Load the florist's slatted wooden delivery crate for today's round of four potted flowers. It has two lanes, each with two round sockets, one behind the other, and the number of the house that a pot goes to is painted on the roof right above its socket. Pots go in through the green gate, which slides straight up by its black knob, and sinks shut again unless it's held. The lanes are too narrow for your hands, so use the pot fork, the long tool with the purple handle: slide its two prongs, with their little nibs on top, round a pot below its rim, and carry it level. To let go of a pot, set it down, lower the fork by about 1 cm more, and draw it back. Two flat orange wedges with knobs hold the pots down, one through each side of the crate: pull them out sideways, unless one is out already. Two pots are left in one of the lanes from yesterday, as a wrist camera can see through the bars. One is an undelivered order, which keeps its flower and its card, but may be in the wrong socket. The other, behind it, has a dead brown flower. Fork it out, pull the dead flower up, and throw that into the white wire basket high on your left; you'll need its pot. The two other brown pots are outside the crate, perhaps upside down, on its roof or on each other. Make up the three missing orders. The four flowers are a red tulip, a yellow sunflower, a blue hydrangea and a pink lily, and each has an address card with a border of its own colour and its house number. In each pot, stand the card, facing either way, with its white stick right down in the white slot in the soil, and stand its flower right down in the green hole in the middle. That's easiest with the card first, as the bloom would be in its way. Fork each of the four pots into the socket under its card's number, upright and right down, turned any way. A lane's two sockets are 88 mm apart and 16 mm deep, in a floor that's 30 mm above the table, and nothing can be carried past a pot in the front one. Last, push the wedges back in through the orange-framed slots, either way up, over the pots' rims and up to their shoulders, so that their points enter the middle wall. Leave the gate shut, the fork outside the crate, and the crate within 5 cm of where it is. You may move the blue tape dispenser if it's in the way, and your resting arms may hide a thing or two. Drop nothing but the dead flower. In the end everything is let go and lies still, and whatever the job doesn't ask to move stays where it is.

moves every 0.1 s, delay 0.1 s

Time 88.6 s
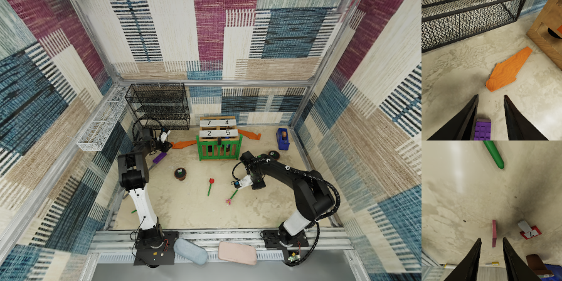C550 R560717347515599503480500598036 L428711418537571560587497451041

R502508507501501500500
R502508505
R504509503
R505509502
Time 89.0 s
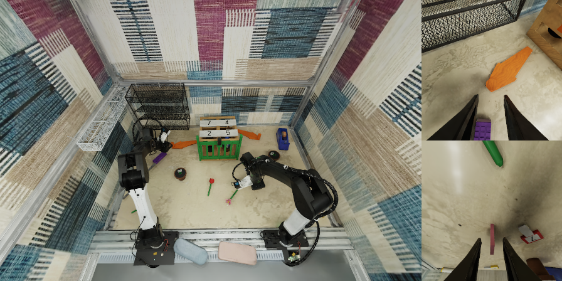C550 R560719347516599504479500598036 L428712418537571560587497451041

R505509502500501500500
R504508503
R502506503
R502503503
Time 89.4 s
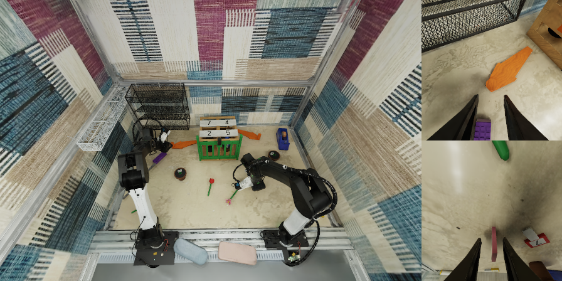C550 R561722347516599503479500598036 L428712418537571560587497451041

R502502503
R502501502
R502501502
R502501501
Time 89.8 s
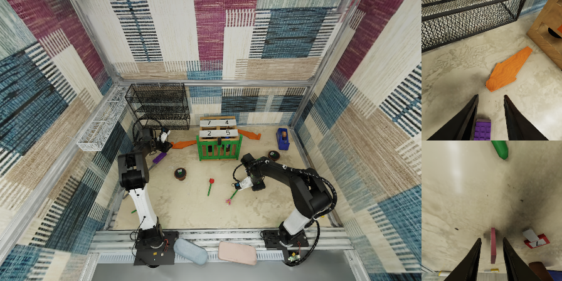C550 R561722347515599504480499598036 L428712418537571560587497451041

hold
hold
hold
hold
R500500500499501500464
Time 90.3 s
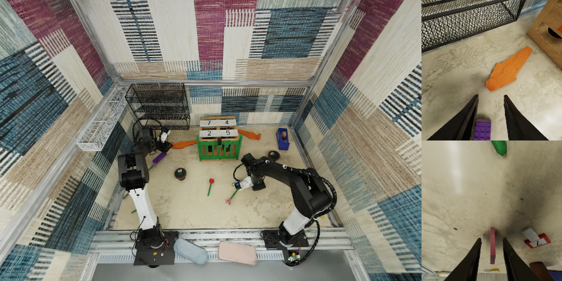C550 R561722347515599504480499598036 L428712418537571560587497451041

R500500500499501500464
R500500500500501500486
hold
hold
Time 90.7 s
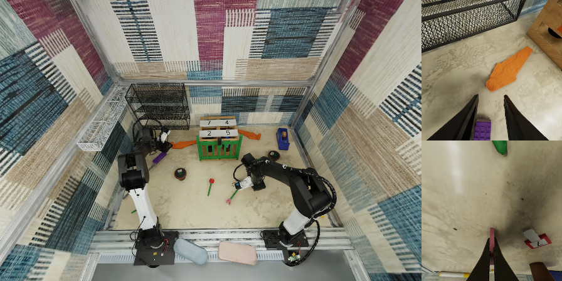C550 R561722347516599503480500598006 L428712418537571560587497451041

hold
R499487503502503501496
R499474505504505502495
R500469509509510505495
R500467514515514508495
R502471515518517510495
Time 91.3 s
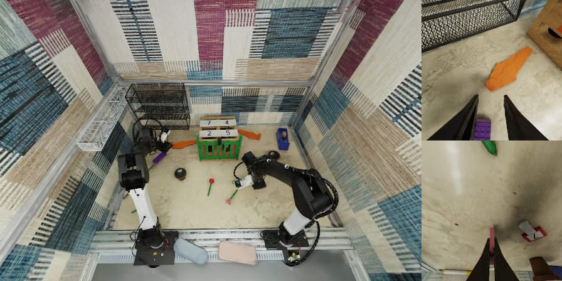C550 R562717349514599507488494599006 L428712418537571560587497451041

R502476515519518510495
R503482514518519510495
R501483516519519511495
R501482519521520512495
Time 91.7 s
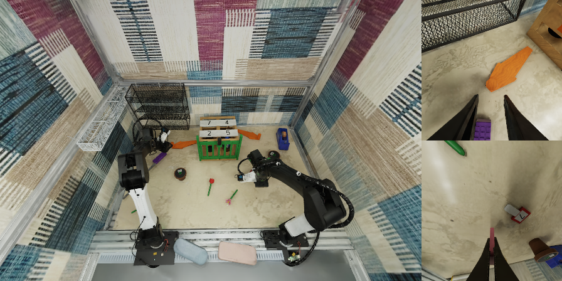C550 R564712351509598519506480598006 L428712418537571560587497451041

R500481520522520512495
R500480522523520512495
R500479523523520512495
R501479524524520512495
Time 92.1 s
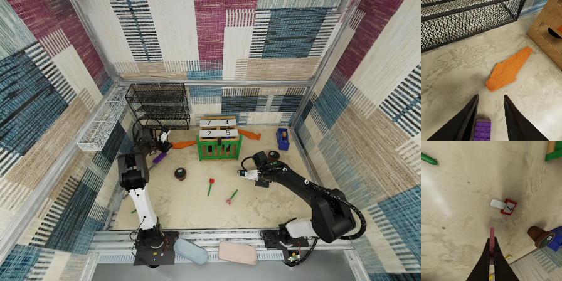C550 R565709354506594534526466590006 L428712418537571560587497451041

R501479524524521512495
R501478524525521513495
R500477525525520513495
R500476525526520513496
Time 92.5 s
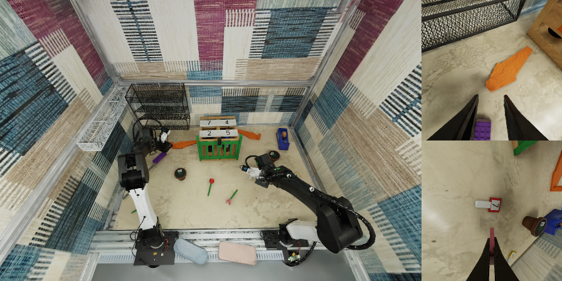C550 R567708357507587548545454577006 L428712418537571560587497451041

R500475526526520513496
R500474525527521513495
R501473525527521514495
R500472525528521514495
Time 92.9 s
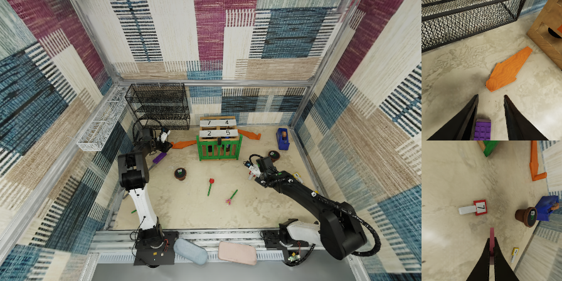C550 R569706361511579560562447558006 L428712418537571560587497451041

R501471525528521514495
R500471525529520514495
R501470524529521515495
R502471523529521515495
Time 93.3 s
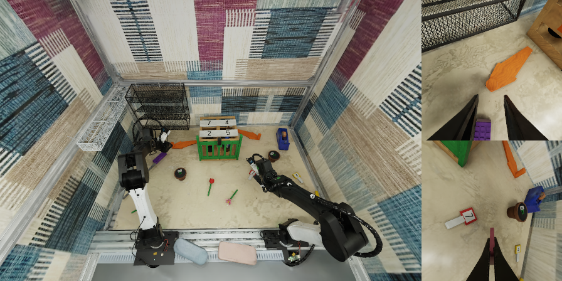C550 R571704365518568571574443535006 L428712418537571560587497451041

R502470523529521515495
R502473522528521515496
R503475520528521515495
R503475519528521515495
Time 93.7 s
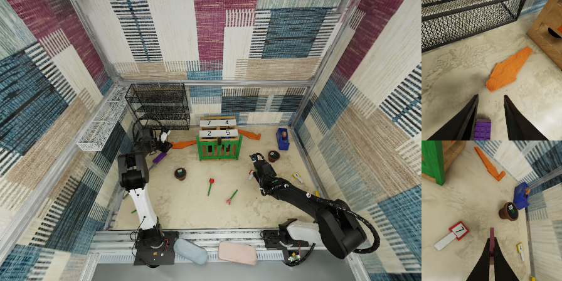C550 R572702369527556579583446510006 L428712418537571560587497451041

R504475518528521515496
R504475518529522515496
R504475517529522515495
R505476515529522515495
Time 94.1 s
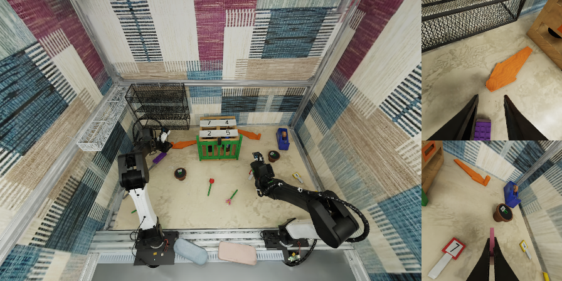C550 R574701373538544581587453485006 L428712418537571560587497451041

R505476514529521515496
R505476514529521515495
R504476514529521515496
R504476515529521515495
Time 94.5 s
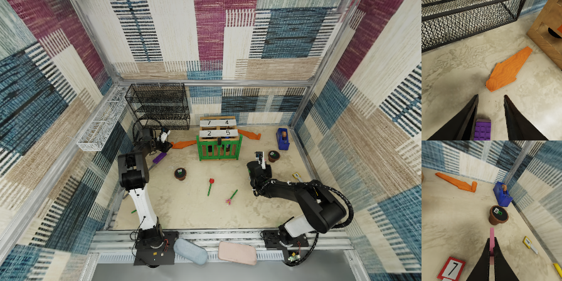C550 R576702376550534579585463462006 L428712418537571560587497451041

R503474516530521516496
R502475515529520515495
R503477512526518513495
R503480510524516511495
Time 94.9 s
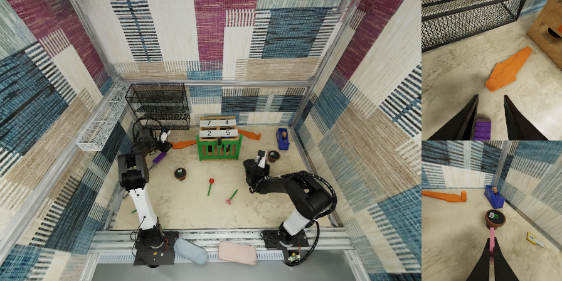C550 R578701380562525575579478442006 L428712418537571560587497451041

R502482509521514510496
R500483510520512509496
R499483508516509508495
R499484505513506506496
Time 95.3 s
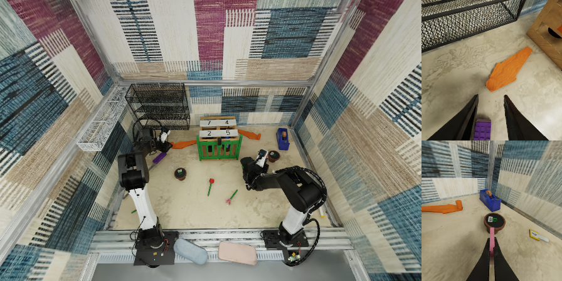C550 R578700382568520571573488433006 L428712418537571560587497451041

R499484503511504505495
R498486502509503504496
R497486503509503504495
R497486503508503503495
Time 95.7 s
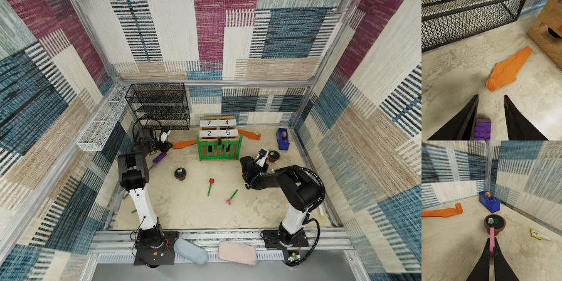C550 R579699382569519570572492431006 L428712418537571560587497451041

R498488503507502503495
R499491502505501502495
R499495500503500501495
R499497500
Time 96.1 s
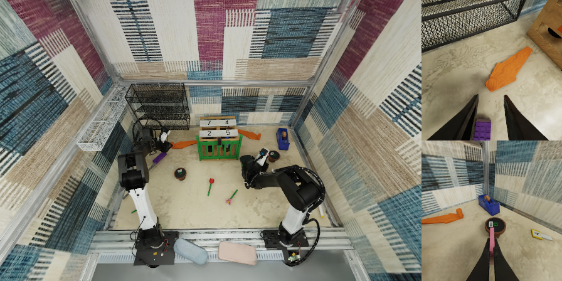C550 R578697383570516569570498429006 L428712418537571560587497451041

hold
hold
hold
hold
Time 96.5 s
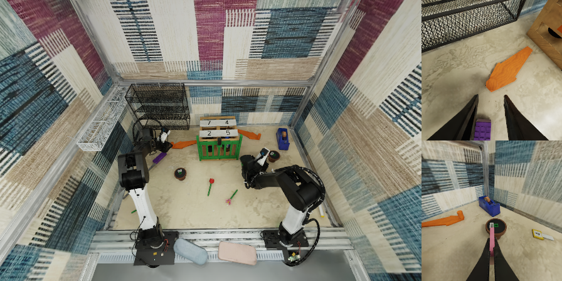C550 R578696383570515569570499429006 L428712418537571560587497451041

R506499510499497500495
R512496520500495500495
R521497528501495501496
R527500530501496501496
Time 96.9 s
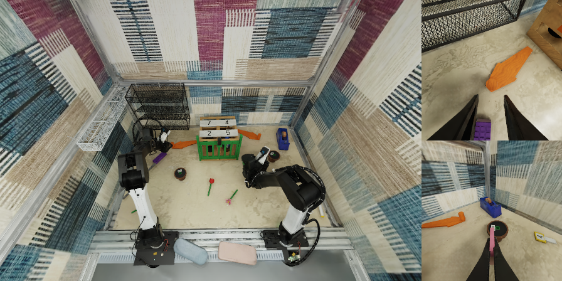C550 R582694387569515570571500430006 L428712418537571560587497451041

R520505525500495500495
R512506524501494500495
R508505523502495501495
R508504522502496501495
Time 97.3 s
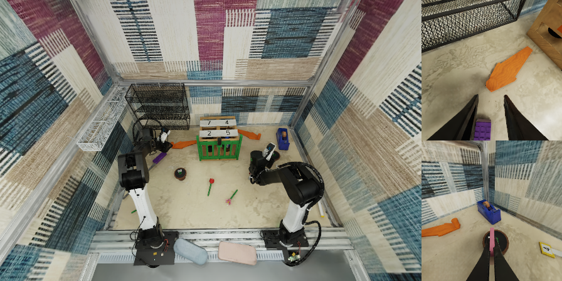C550 R589696392569514571572500430006 L428712418537571560587497451041

R507502518502497501495
R505501515502497501495
R505503514502497501495
R505504513
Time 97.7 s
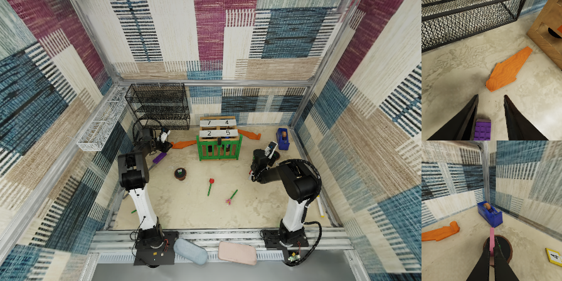C550 R591696395568513572572502431006 L428712418537571560587497451041

R506505513
R506504513
R506504513
R504504511501499501495
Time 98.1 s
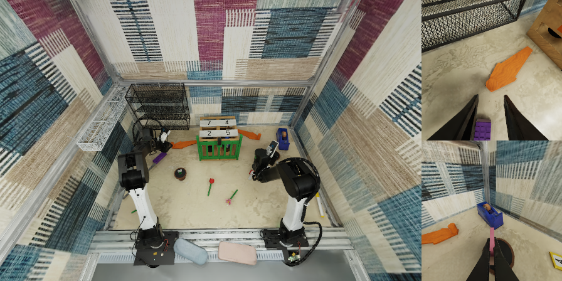C550 R594696397568513572572502431006 L428712418537571560587497451041

R502504509
R500504507
R500503506
R500503506
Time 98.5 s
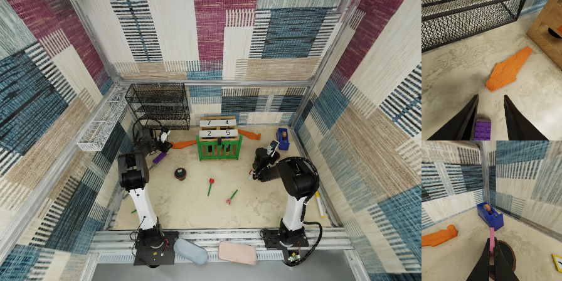C550 R594696398569513572572503431006 L428712418537571560587497451041

R500504506
R501503505
R501502503
hold
